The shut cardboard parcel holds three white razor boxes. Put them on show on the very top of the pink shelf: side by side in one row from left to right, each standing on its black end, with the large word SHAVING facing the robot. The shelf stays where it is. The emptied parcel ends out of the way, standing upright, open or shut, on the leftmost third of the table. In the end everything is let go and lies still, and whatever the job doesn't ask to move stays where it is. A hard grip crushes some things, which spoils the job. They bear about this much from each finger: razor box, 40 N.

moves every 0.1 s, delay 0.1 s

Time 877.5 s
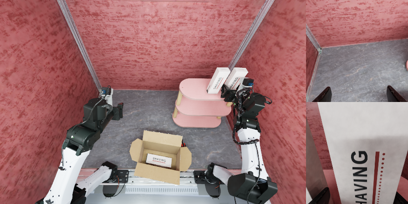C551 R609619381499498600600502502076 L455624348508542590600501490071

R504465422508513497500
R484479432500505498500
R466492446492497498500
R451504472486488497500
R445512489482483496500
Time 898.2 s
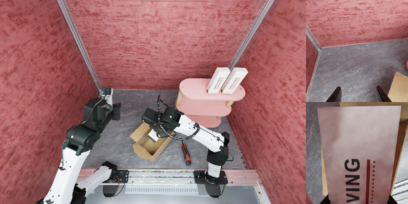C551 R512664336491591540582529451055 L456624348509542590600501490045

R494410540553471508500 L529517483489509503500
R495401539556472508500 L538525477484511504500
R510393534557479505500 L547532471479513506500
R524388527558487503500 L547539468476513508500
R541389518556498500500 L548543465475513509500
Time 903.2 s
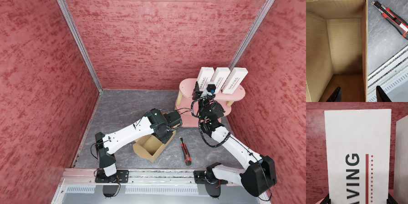C551 R570617384503465594600500497055 L517671325513598514577499436045

R494505505
R495505505
R495505505
R495506506
R497503503499497500516 L504510496499499501500
R498499501499497500516 L509521492498498503500
R499495500501497500510 L511533492498497503500
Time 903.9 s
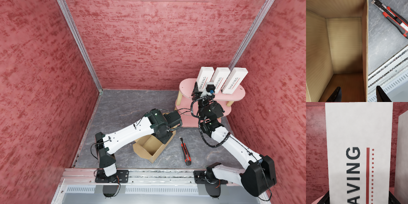C551 R570620385502468595600498497065 L516672324512598513577499436045

R500483496505498502500 L513539493499496502500
R500483497505498502500 L511542499500496500500
R500483496505498502500 L510539503501496498500
R500482487505497502500 L511529505502497497500
R499481478505496502500 L511518505503497496500
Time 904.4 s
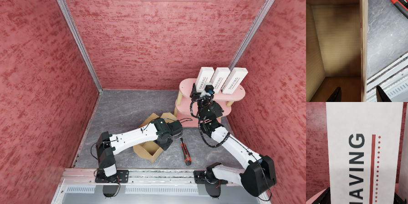C551 R569622386501470595600497498070 L517688321506599510577502437045

R499479464506494502500 L511507505503498495500
R498475454507493503500 L508502504503498496500
R496467437508489504500 L506499503502498497500
R495457424510486505500 L504498503502498498500
R500460429506487505500 L503498502
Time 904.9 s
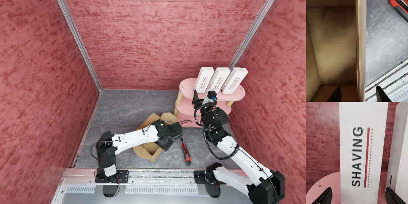C551 R570624375496476597600495503070 L519692322509599511578500437045

R502468442500489505500 L502498502
R503483463491493503500 L502498502
R504488475486495502500 L501498502
R508490482483498502500 L501498502
R512491485482500503500 L500498501
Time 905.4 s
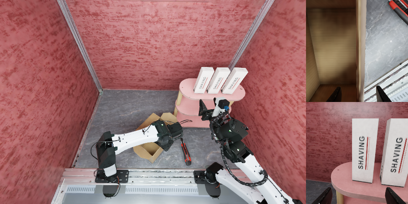C551 R571620354485488598599496515070 L520692322509599512579500438045

R512492487480501503500
R512497491478501503500
R512499493478502502500
R510500493479501503500
R505496492483499504500
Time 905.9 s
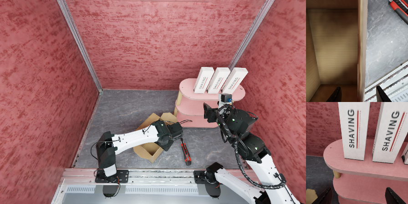C551 R576624352490523597599495512070 L520692322509599513579501438045

R503493493487499505500
R500487494493498506500
R498483496498498506500
R496478498504497507500
R494473500508497507500
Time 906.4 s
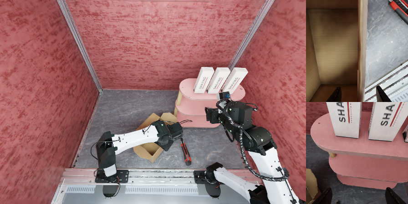C551 R580631350494548587599495510070 L520692322509599513579501438045

R494469502511498507500
R493466503512498508500
R494465504513498508500
R495468505513498507500
R495475505511499506500
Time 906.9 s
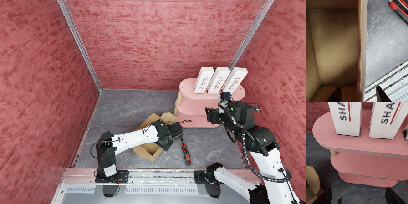C551 R579629348491548587599497512070 L520691322509599513579500438045

R496481506509499504500
R497485506507500503500
R498489504505500502500
R499493502503500501500
R500496501
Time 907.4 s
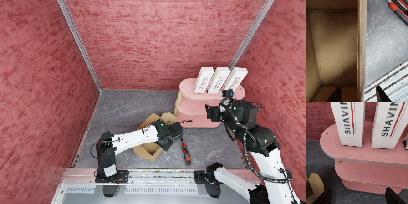C551 R578625350489542590599500512070 L520691322510599513579500438045

hold
hold
hold
hold
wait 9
L500501500500500500460
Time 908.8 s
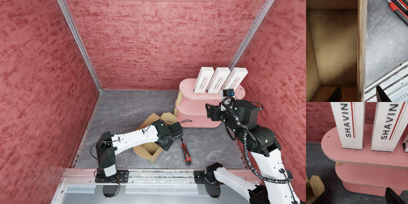C551 R578624350489540591599500512070 L520691322510599513579500438045

L500500500500500500460
L500500500500500500477
L499501500500500500495
L499501500500500501495
hold
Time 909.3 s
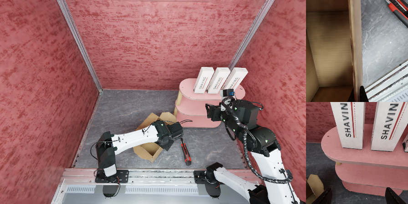C551 R578624350489541591599500512070 L520691322510599513579500438005

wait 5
L498488501
L497476502500499500496
L483463513500495500496
L467459523499490501496
L444471535498485503496
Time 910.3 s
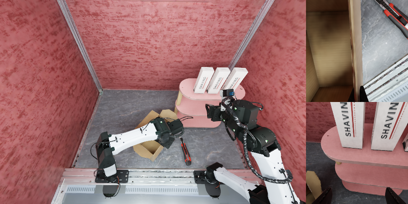C551 R578624350489541590599500512070 L519683324512598514580499440005

L430481541498483503496
L424491539498482502496
L424499536497483502496
L426505532496484502496
L429507532497484501496
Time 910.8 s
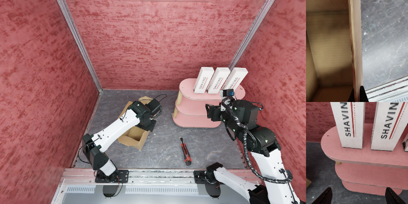C551 R578624350489541591599500512070 L491674342506598518594500466005

L429508529497485500496
L429508527498485499496
L431510524498485499496
L433512522499486499496
L453525516499491498496
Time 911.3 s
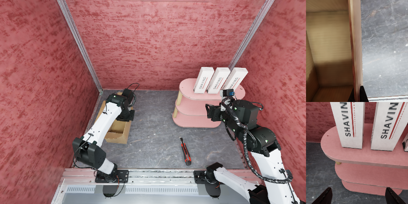C551 R578624350489541591599500512070 L459676355499599516600502495005

L470537513500495498496
L489541508
L499535508502502497496
L501524509504502497496
L501519509504501497496
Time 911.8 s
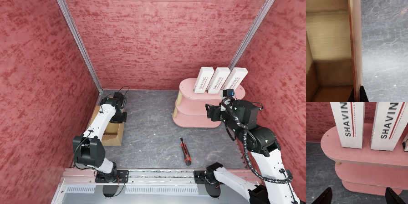C551 R578624350489541591599500512070 L449688356498599512600502503005

L501511507503501497496
L501507505503500498496
L500506503
L500506501
L500505500
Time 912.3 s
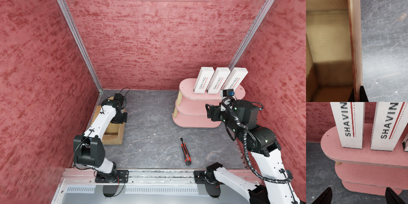C551 R578624350489541591599500512070 L449691358498599515600501502005

L500505500
L500504499
L500504500
L501504500
L501504499
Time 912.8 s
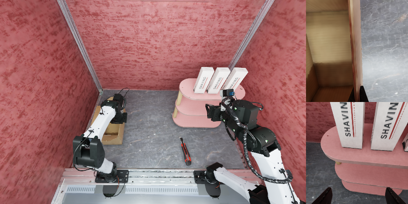C551 R578624350489541591599500512070 L449691358499599517600501502005

L501504499
L501503499
L500503499498500499540
L500503500498500500540
L500503499498500500526
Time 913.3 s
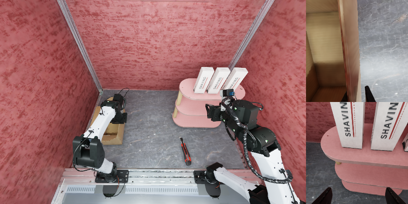C551 R578624350489541591599500512070 L449691358500599517600500502030

hold
hold
hold
hold
hold
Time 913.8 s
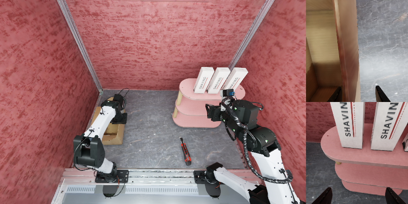C551 R578624350489541591599500512070 L449692358500599516600500502043

hold
L500485501
L500472501
L500450502502501500500
L500436500503501500500
L499439495503500500500
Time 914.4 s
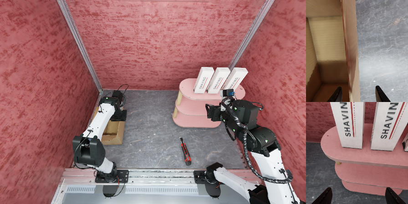C551 R578624350489541591599500512070 L449682361500598519600499502043

L499449491502500500500
L498469488
L498481490498500500500
L499491493
L499496495
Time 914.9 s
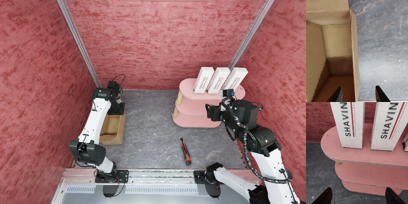C551 R578624350489541591599500512070 L449665360501597523600499502043

L499496498
L499496500
L499496501
L499496501
L500496501
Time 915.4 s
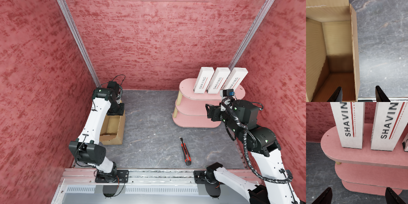C551 R578624350489541591599500512070 L449665358500598521600499502043

L500497501
hold
hold
hold
hold
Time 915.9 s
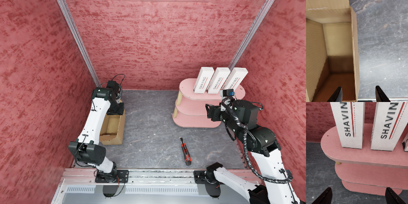C551 R578624350489541591599500512070 L449664359501597522600499502043

hold
hold
hold
hold
hold
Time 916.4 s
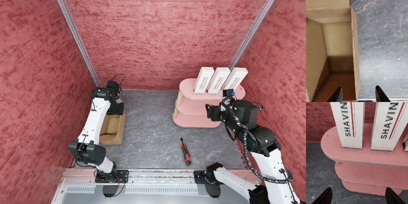C551 R578624350489541591599500512070 L449664359501597522600499502043

hold
hold
hold
hold
hold
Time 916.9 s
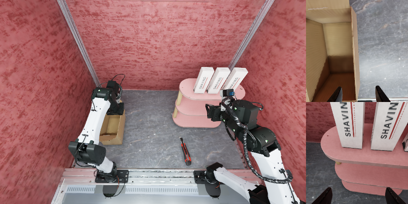C551 R578624350489541591599500512070 L449664359501597522600499502043

done
